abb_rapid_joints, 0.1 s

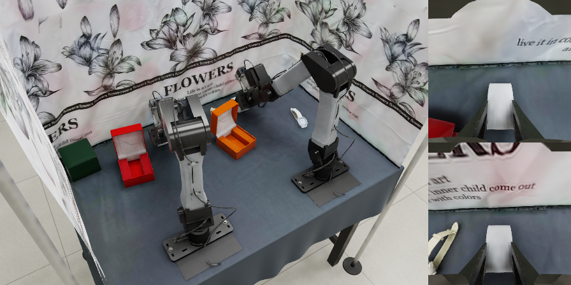R joints 9 95 41 11 7 7, 409 -183 52, 73 -1 -68, -2 -100 0, 38. L joints -12 95 41 10 -8 -8, 405 163 50, 72 -2 -69, -3 -100 0, 39. Camera -492 466 962, 60 -35 -72, -51 -86 0
T_ROB_R: MoveAbsJ [9.4,95.1,41.0,10.9,7.3,7.3], vmax, fine, tool0;
T_ROB_R: g_MoveTo 38.1;
T_ROB_L: MoveAbsJ [-12.5,95.3,41.5,9.7,-7.9,-7.6], vmax, fine, tool0;
T_ROB_L: g_MoveTo 38.6;

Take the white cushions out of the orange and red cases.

T_ROB_R: MoveAbsJ [9.0,95.4,41.0,11.2,6.9,6.2], vmax, fine, tool0;
T_ROB_R: g_MoveTo 0.0;
T_ROB_L: MoveAbsJ [-12.5,95.5,41.4,10.2,-9.3,-8.4], vmax, fine, tool0;
T_ROB_L: g_MoveTo 0.0;
